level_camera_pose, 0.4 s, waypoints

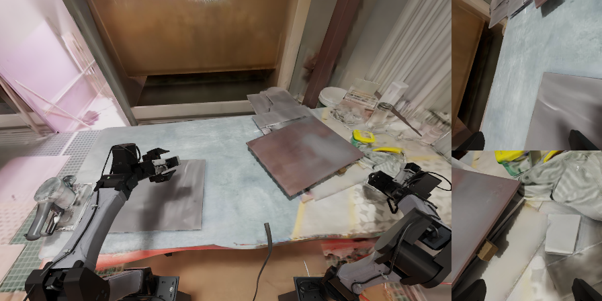R 640 680 412, 27 59 76, 81 29 -51, 77. L -234 567 442, 48 52 71, 28 68 -68, 76. Camera 825, -2 75 66, 100 2 0
R660670353527559576581529449077 L441642360548552571528568432076

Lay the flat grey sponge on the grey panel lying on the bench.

R671685358548570552578493437078 L417641357533561572562544435082
